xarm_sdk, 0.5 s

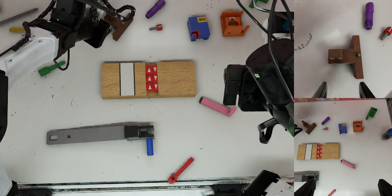R 207 -215 340, 64 0 -77, 0 -100 0, 92. L 465 80 70, 53 -40 -75, -59 -81 1, 43. Camera 0 0 854, 31 -5 -95, -3 -100 4
right.set_servo_cartesian([206.9, -214.9, 339.8, 179.9, -39.6, 0.1])
right.set_gripper_position(850)
left.set_servo_cartesian([464.6, 80.5, 69.7, 179.2, -41.1, -35.8])
left.set_gripper_position(401)

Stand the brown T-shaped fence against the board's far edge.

right.set_servo_cartesian([206.9, -215.2, 339.8, 179.9, -39.6, 0.1])
left.set_servo_cartesian([479.3, 78.8, 85.5, 179.9, -44.3, -35.4])
left.set_gripper_position(405)
